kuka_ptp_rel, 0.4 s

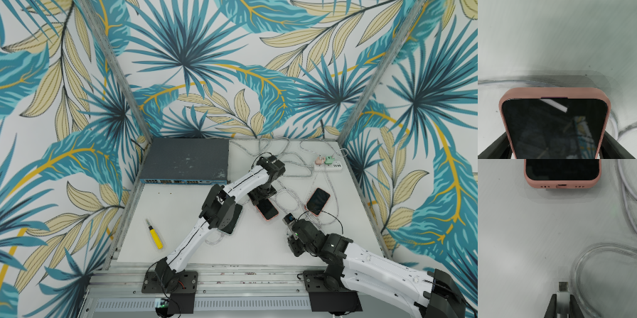R joints 49 45 18 -33 9 15, 148 -171 44, 42 27 -87, 53 -85 -1, 9. L joints -48 149 140 -82 0 -79, 330 -60 36, -3 2 -100, 52 -85 -3, 74. Camera -106 59 897, 62 -2 -78, -1 -100 1

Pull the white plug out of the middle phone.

R: PTP_REL {A1 -0.22, A2 0.22, A3 0.33, A4 -0.26, A5 -0.16, A6 -0.13}
R: GRIP(0.0)
L: PTP_REL {A1 -0.01, A2 0.13, A3 0.18, A4 -0.05, A5 -0.16, A6 -0.06}
L: GRIP(59.5)
